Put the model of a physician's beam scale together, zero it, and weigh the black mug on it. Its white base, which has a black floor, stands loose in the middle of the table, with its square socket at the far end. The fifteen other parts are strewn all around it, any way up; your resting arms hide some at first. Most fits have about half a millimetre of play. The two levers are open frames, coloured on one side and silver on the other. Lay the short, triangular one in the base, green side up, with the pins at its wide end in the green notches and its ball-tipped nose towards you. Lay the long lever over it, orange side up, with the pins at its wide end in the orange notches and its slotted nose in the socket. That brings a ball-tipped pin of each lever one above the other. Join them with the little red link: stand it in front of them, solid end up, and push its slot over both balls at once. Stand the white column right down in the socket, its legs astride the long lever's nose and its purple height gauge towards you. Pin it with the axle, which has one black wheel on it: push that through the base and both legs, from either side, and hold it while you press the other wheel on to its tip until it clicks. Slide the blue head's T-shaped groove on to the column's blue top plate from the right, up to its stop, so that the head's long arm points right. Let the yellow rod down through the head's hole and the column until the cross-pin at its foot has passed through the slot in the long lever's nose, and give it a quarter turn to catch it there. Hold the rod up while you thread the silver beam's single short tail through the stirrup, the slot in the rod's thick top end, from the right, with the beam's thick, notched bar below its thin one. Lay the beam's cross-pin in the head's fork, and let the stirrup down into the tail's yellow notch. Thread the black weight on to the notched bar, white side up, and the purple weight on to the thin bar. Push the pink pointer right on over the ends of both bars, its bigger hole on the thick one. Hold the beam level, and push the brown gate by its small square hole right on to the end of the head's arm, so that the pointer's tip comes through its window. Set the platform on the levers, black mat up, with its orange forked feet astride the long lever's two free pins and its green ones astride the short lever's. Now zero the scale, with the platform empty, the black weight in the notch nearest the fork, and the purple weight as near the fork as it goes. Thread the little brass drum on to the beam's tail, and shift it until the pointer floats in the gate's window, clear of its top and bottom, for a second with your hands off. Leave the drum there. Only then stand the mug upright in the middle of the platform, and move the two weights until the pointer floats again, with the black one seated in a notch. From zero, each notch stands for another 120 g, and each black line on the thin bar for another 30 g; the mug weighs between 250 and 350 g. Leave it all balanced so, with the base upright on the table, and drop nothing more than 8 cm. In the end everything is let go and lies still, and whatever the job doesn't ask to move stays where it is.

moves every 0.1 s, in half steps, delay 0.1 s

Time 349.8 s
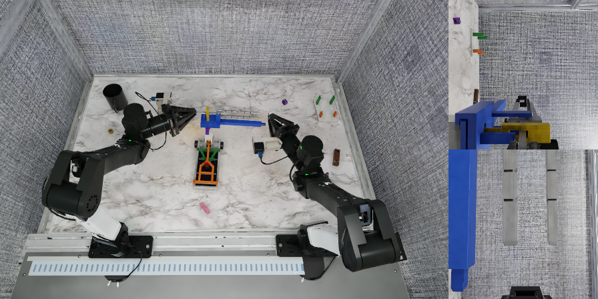C561 R540676379453508588499400508021 L481679386591501542500400502008

R484498505
R487494506506504501490
R489490505506502501490
R493486504506502501490
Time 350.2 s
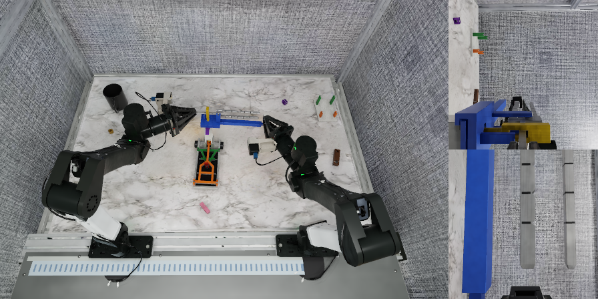C561 R537678379452510587498401510021 L481679386591501542500400502008

R495484503507502500490
R495484503507504500490
R496484505507504500490
R498484504507504500490
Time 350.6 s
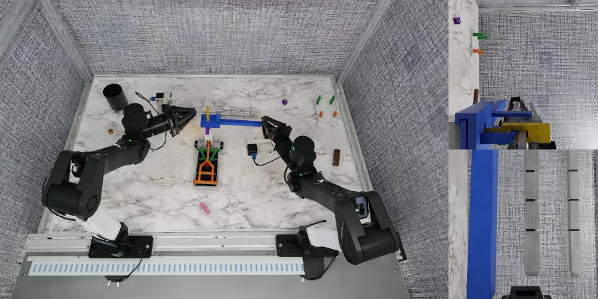C561 R536679379452510587498401511021 L481679386591501542500400502008

R500482504508502502490
R499482503508502502490
R498484504507502500490
R497484502506502501490
